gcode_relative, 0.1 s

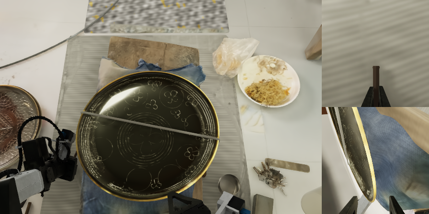R 172 -64 330, 72 43 -54, -53 -16 -83, 42. L 360 255 25, 49 -18 -85, -28 -96 4, 7. Camera 78 -36 942, 46 0 -89, -1 -100 0

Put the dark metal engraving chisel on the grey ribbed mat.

T1 G91 G1 X0.5 Y-0.4 Z0.4 A0.0 B0.0 C0.0 S40.6
T2 G91 G1 X0.0 Y-0.1 Z-0.5 A0.0 B0.0 C0.0 S0.0
